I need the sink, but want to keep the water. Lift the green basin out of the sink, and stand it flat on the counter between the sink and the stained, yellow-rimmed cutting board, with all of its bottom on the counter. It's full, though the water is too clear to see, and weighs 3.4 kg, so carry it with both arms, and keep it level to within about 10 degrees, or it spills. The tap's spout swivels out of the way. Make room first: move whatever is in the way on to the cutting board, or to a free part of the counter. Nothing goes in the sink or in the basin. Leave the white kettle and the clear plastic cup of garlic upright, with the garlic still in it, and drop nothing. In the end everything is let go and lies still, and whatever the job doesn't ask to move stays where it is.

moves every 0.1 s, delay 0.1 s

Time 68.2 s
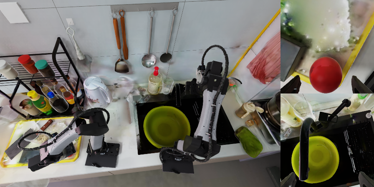C556 R577656366504588548600498494093 L397717301482592534591503542076

L509464525499526497500
L511471524498527496500
L510476523498527497500
L510480522497527497500
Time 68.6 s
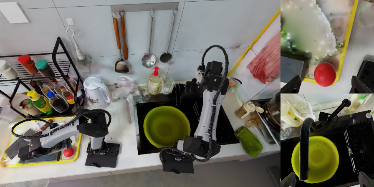C556 R577656366504588548600498494093 L398706308491592537599503516076

L511482522496527498500
L512483522495527499500
L514484522494526500500
L515485521494526500500
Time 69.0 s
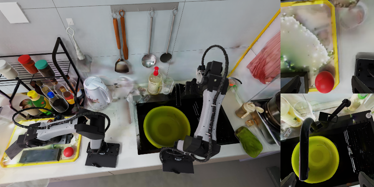C556 R577656366504588548600498494093 L401701316503593538599502488076

L518486521494526501500
L519485522493526502500
L523486522493526503500
L524485522493525504500
